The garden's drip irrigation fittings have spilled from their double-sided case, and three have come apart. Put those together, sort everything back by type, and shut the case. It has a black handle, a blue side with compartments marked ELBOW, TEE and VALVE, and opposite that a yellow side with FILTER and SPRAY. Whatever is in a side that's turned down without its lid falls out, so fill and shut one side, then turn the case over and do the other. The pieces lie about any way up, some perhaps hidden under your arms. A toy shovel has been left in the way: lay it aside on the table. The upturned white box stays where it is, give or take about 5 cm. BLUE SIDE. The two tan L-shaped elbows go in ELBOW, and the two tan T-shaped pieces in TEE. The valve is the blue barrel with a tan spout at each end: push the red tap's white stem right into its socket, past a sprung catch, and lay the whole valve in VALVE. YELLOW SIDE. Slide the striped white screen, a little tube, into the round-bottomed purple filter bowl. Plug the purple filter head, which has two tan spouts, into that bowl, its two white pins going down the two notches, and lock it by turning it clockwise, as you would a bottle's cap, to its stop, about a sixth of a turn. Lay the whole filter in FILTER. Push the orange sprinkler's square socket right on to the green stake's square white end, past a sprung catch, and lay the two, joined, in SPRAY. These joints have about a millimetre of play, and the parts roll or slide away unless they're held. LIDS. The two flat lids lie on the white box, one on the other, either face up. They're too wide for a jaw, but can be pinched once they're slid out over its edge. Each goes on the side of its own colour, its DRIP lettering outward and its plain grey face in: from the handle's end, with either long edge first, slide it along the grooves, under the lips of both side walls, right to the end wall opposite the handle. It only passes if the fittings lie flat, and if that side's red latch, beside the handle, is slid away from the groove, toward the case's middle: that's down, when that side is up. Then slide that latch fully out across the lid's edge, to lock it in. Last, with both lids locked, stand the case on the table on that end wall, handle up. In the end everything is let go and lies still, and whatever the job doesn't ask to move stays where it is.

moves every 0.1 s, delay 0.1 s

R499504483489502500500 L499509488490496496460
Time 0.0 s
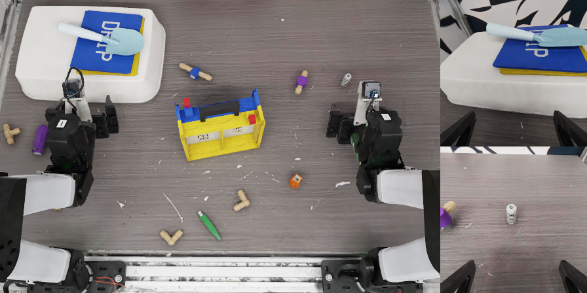C571 R575704346505551586600495497094 L422696349485538591599512511094

R498509467478504500500 L498517476480492492460
R482487469477504501500 L499502489478483483460
R469467479480504502500 L502485508480476475479
R456459486481502502500 L505478527480468471488
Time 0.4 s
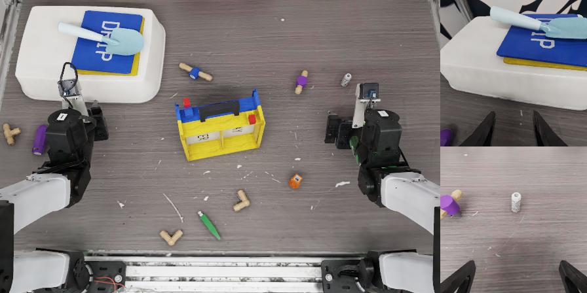C571 R571700341504561579600496498094 L422695347482550585598504518041

R453461485479502501500 L505482529477463469500
R451469480477502499500 L505495525474460472500
R450471478476502498500 L503502518472458475500
R450474476476502497500 L501503509473457480500
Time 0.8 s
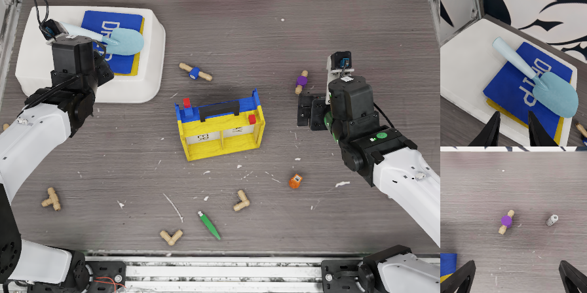C571 R550681342496569572600500505094 L426681366476565572585479548034

R451477474475502496500 L500500504475457485500
R452478468475501494500 L498499496477458490500
R452478465475500492500 L497500491479459493500
R451480461475499491500 L496506493484464496500
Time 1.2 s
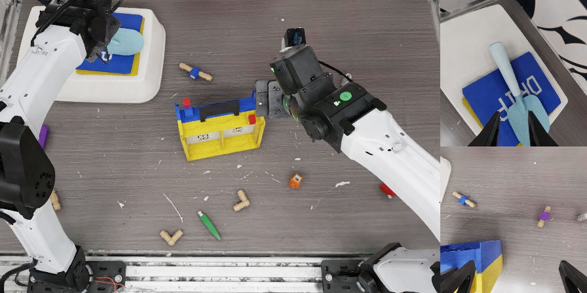C571 R527669339492581558599503510094 L429676378468580550556474578034

R450481460476498490500 L496510497489469498500
R451491462480497492500 L494518498492480500500
R452500465483496493500 L493521500495489502500
R471514475488497494500 L493517494495495503500
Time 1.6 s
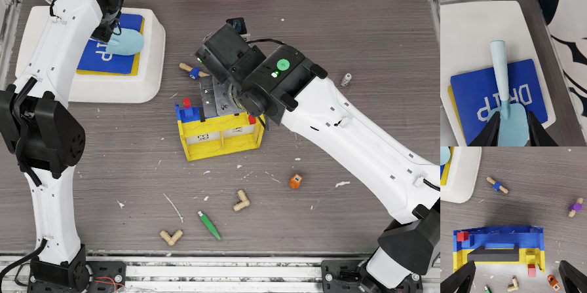C571 R504660332490589544598503517094 L430677384462585538533474591034

R485520487493498495500 L493510494495497504500
R500517493495500496500 L493508493495498504500
R504511497497501497500 L494507493495498504500
R503507498498501498500 L494506493496498503500
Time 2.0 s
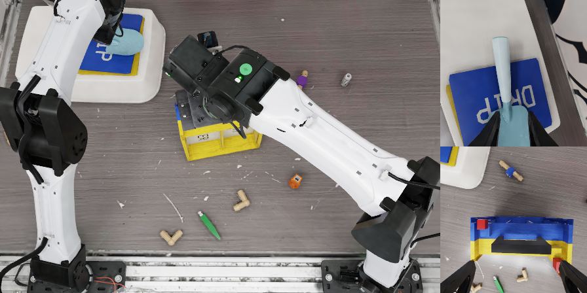C571 R497663328491592538598501522094 L430679384462585536531475592034

R503507498498501498500 L494505493496498503500
R503507498498501498500 L494505493496498503500
R503506498498501498500 L495505493496499503500
R503506498498501498500 L497504495497499503500
R502505498 L498502497
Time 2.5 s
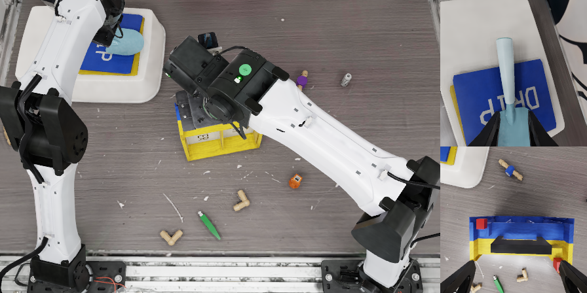C571 R497664328491592537598501521094 L429680383460585534531478593034

R502504498 L498501498
R502503499
R502502499
hold
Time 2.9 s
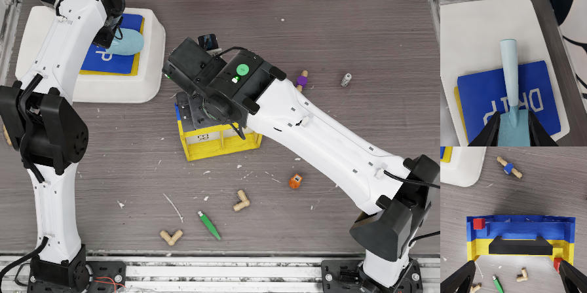C571 R497665328492593536598500521094 L428681383458585532530480593034

hold
hold
hold
R497502505502500501500 L499505501500497499500
R495505510504500502500 L497510502500493499500
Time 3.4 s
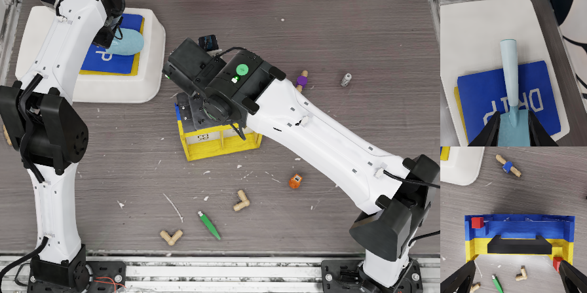C571 R498665327493593536598500521094 L428681383458585532530479593034

R495512513504500502500 L495516506500493499500
R496517515504500502500 L493521509500493499500
R497516514504500501500 L491520508500496499500
R497514512503500501500 L489515508
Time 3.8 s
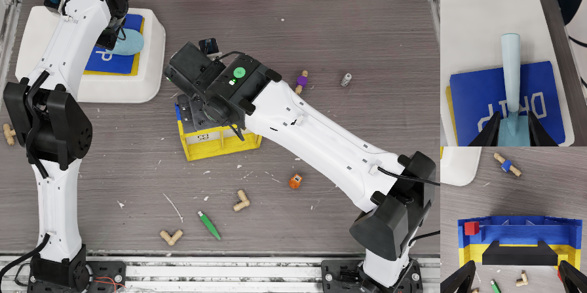C571 R498670329493593536598500520094 L428686384457585529525480595034

R497509510503499501500 L491509506501498500500
R499507508502499500500 L494509503
R500505506 L497507502
R499502505 L498507501
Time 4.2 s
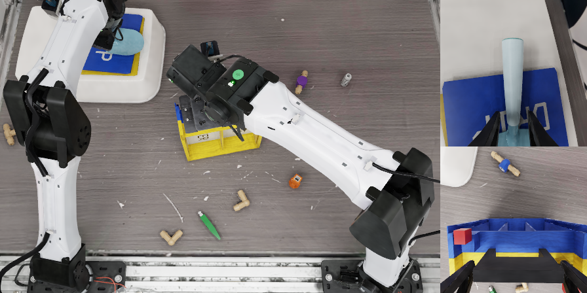C571 R498673330493593536598500519094 L426688385456585529523480595034

R498501505 L498505501
R498500505 L498505501
R498500505 L498503501
R498500505 L498503501
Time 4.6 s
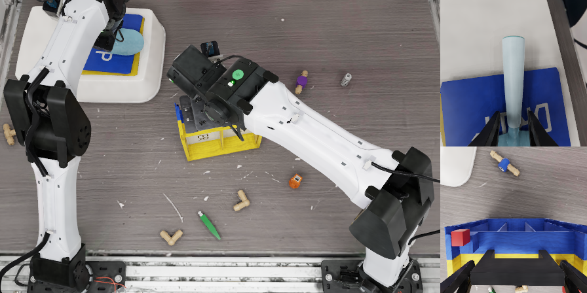C571 R498674330494593536598499519094 L426689385456585529523480595034

R499500504 L498503501
R499500503 L498503500
R500500502 L498502500
L499502500
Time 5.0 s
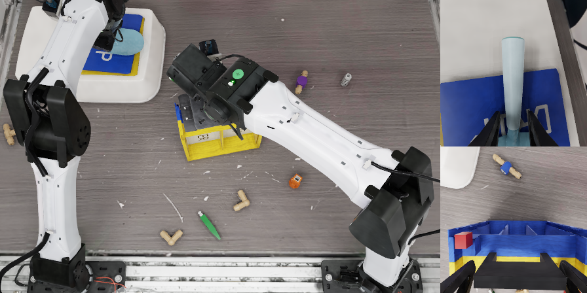C571 R497674331492593537598500520094 L425689385456585529523480595034

hold
hold
hold
R501500500500501499460 L500500500500500500466
R501500500500501499460 L500500500500500500466
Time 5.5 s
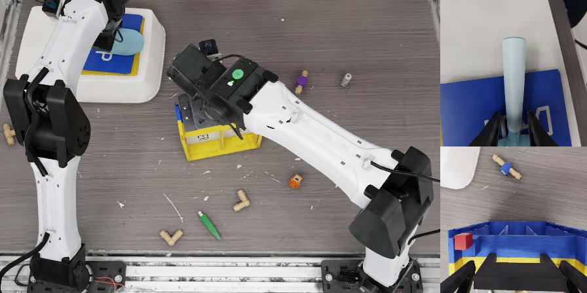C571 R497674332493592537598499520087 L425690385456585528523480595026

R500500499500500500460 L500500500500500500484
R500500499500500500460 L500499500499500500484
R500500499500500500460 L501499500499500500484
hold
